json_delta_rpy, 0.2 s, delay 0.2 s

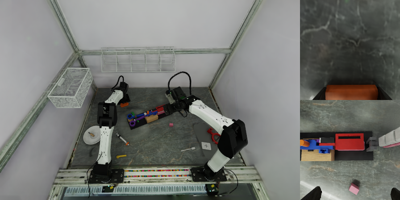R 384 -103 177, 48 19 -86, 39 -92 1, 92. L 571 278 16, 37 15 -92, 39 -92 1, 65. Camera -114 58 871, 64 -2 -77, -2 -100 1

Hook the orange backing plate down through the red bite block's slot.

{"right": {"position": {"x": -18.6, "y": 11.1, "z": 2.3}, "rotation": {"roll": 2.2, "pitch": -3.2, "yaw": 3.6}, "grip": 1.00}, "left": {"position": {"x": -7.7, "y": -4.6, "z": 12.2}, "rotation": {"roll": -1.6, "pitch": 1.3, "yaw": 0.0}, "grip": 0.58}}
